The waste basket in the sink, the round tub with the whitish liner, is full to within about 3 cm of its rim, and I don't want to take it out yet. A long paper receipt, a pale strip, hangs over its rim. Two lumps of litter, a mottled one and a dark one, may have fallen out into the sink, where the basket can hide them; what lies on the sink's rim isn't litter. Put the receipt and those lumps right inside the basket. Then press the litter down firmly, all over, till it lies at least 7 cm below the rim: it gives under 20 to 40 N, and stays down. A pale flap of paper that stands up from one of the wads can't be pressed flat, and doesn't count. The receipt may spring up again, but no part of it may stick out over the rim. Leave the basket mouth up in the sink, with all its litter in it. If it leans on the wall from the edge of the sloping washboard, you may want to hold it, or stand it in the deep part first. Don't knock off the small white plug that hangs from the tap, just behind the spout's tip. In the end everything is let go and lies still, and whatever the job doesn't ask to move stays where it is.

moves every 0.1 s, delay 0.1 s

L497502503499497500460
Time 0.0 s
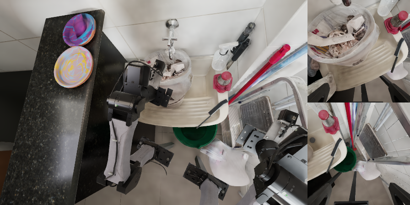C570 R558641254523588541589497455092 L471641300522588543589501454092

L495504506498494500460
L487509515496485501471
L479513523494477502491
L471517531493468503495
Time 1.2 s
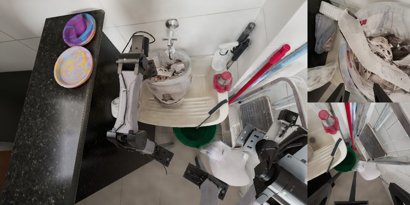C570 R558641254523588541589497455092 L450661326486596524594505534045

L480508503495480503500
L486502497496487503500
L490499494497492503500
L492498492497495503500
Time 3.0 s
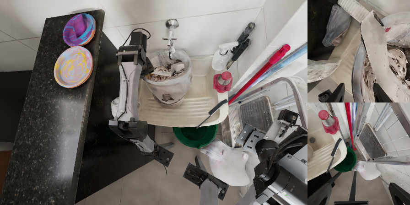C570 R558641254523588541589497455092 L444664327479597515586511550045

L499529500489500492500
L502531499487501490500
L505528498488502490500
L506523498489503490500
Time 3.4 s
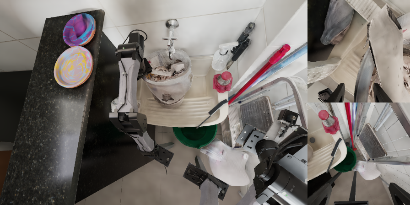C570 R558641254523588541589497455092 L441673328483598503584513552045

L507514498493503491500
L508509497495503492500
L509505496497503494500
L509503496497503495500
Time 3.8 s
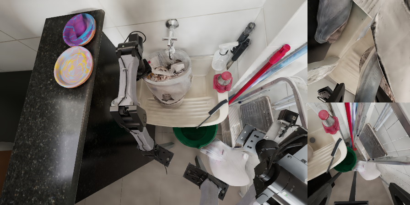C570 R558641254523588541589497455092 L441676328486599499585512552045

L508503496497503495500
L508503496497503495500
L508503497498503495500
L508503497498503496500
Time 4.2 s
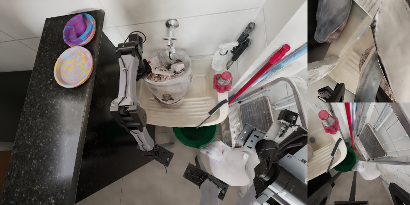C570 R558641254523588541589497455092 L441676328487599498585512551045

L507502497498502496500
L505502497498502498500
L503502498
L502501499
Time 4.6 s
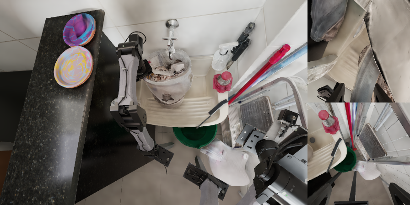C570 R558641254523588541589497455092 L442677327490599497586510549045

hold
hold
hold
L500500500500500500460
L499500500500500500460
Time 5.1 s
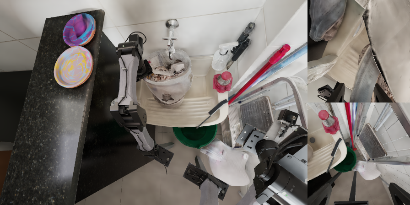C570 R558641254523588541589497455092 L442677327490599497586510549024

L499500500500500500477
L500500501500500500484
L500501501500500500484
L500500501500500500484
L499499501502500500490
L500498500
L499495499506500500490
L498492498510500499490
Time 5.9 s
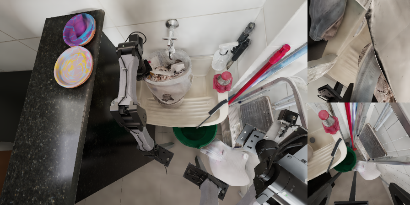C570 R558641254523588541589497455092 L442677327490599497586510549017

L498490496514498499490
L498489497517496500490
L499491498518494500490
L499494501519492500490
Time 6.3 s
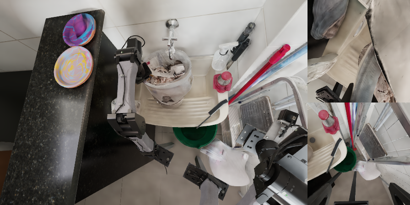C570 R558641254523588541589497455092 L442675322491599505586506550017

L500497502519489500490
L500499505521487500490
L500501507521484501490
L501502507521482502490
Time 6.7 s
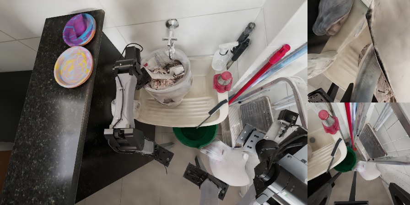C570 R558641254523588541589497455092 L442674318490598516581498559017

L501503507519482503490
L501502506518482504490
L498500506515485503490
L497498505512487503490
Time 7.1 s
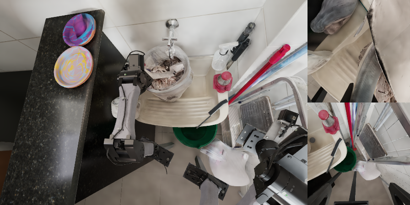C570 R558641254523588541589497455092 L444677317486596526572492569017

L496494505510491503490
L496488506510494503490
L497486507510496502490
L498485507510496502490
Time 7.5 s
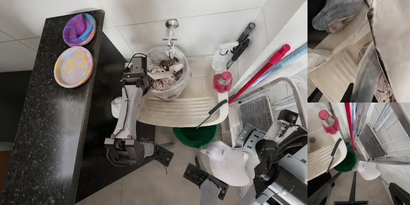C570 R558641254523588541589497455092 L443680317483595525569493572017

L498485507510497502490
L498485507510497501490
L498485508510498500490
L500487510509498499490
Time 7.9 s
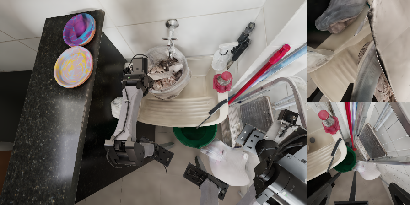C570 R558641254523588541589497455092 L443678316480594527568493573017

L501490511507499499490
L501494511505499499490
L501496508504500499490
L501497506
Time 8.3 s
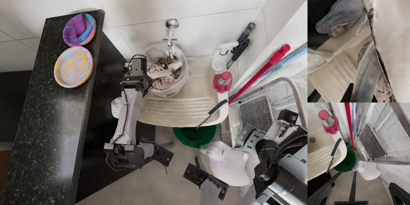C570 R558641254523588541589497455092 L443677317480593531567490573017

L501498505
L501498503
hold
hold
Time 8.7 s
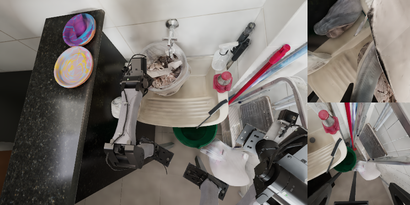C570 R558641254523588541589497455092 L443676318481593532567488573017

hold
L502502499500498499490
L503505498500496499490
L507514494500491500490
L510522490499486500490
L513532484499480500490
L512536482499475501490
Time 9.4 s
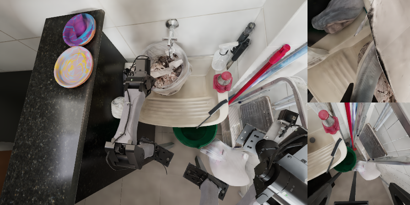C570 R558641254523588541589497455092 L447681316479593531560487579017

L512536483499471502490
L512534485500468502490
L512535488500466503490
L512538487498465504490
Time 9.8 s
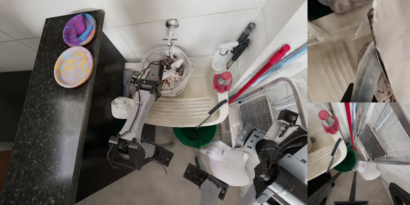C570 R558641254523588541589497455092 L455688313475593526538484591017

L510538485496467505490
L505537487496468506490
L498532490497474508490
L493525492498480509490
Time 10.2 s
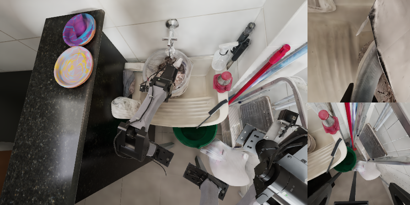C570 R558641254523588541589497455092 L462698310472595516512487598017

L491518494499488509490
L490516494498492509490
L487515494497495509490
L486515495497495509490
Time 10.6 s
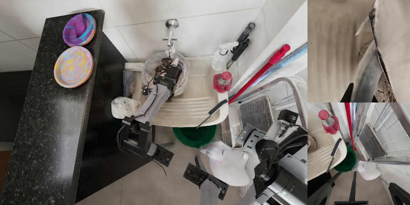C570 R558641254523588541589497455092 L464701309471595515503486599017

L485515495497496510490
L485515495497497510490
L485514495497497510490
L485513495497498510490
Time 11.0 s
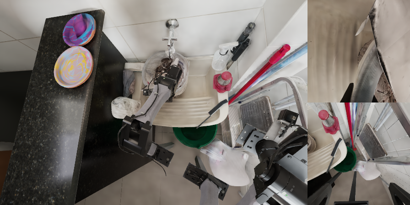C570 R558641254523588541589497455092 L464701309471595514502486599017

L484513495496498510490
L484513495496498510490
L485511495497499509490
L487505496498499508490
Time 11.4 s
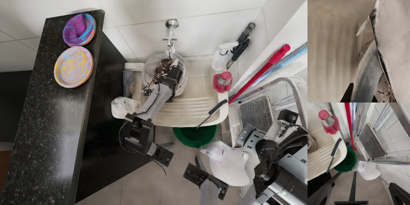C570 R558641254523588541589497455092 L463704309468594512501487599017

L490499496498500506490
L491499495498500505490
L491499496498500505490
L491499496498500505490
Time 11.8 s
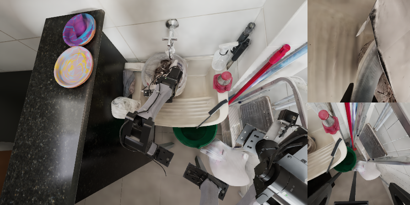C570 R558641254523588541589497455092 L462704309466593513501487599017

L493500496498500504490
L495500497
L497500497
L497501496
